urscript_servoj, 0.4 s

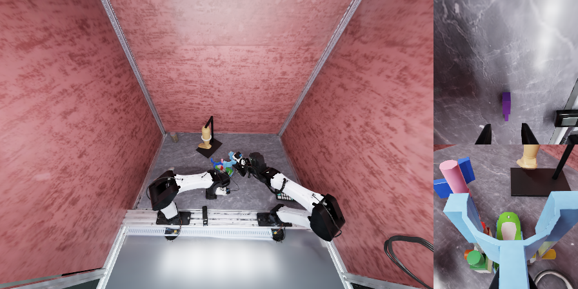R joints 33 69 42 -8 -17 -13, 282 -69 178, 51 66 -55, 81 -59 4, 14. L joints -61 95 59 -59 -3 28, 130 87 51, 0 10 -100, -100 -2 0, 28. Camera -130 52 873, 64 0 -77, 1 -100 1
servoj([0.5733, 1.2072, 0.7371, -0.1321, -0.2936, -0.2325]) # right
rq_move(217) # right
servoj([-1.0675, 1.6494, 1.0267, -1.0324, -0.0464, 0.4803]) # left
rq_move(179) # left

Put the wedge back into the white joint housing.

servoj([0.5713, 1.2078, 0.7371, -0.1322, -0.2972, -0.2309]) # right
rq_move(255) # right
servoj([-1.0723, 1.6954, 1.0001, -0.9789, -0.0533, 0.4748]) # left
rq_move(177) # left
